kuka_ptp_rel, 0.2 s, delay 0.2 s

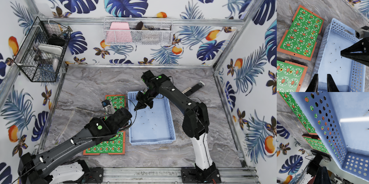R joints 33 127 117 -72 -40 53, 325 37 149, -28 60 -75, -38 -79 -49, 2. L joints -52 67 59 -47 -26 -71, 244 116 206, 65 -13 -75, 31 -86 42, 15. Camera -110 43 981, 55 -2 -84, 0 -100 2

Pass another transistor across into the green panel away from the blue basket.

R: PTP_REL {A1 -0.02, A2 0.34, A3 0.16, A4 1.11, A5 -3.00, A6 2.71}
R: GRIP(0.0)
L: PTP_REL {A1 0.82, A2 1.20, A3 0.13, A4 1.10, A5 0.56, A6 0.54}
L: GRIP(16.1)
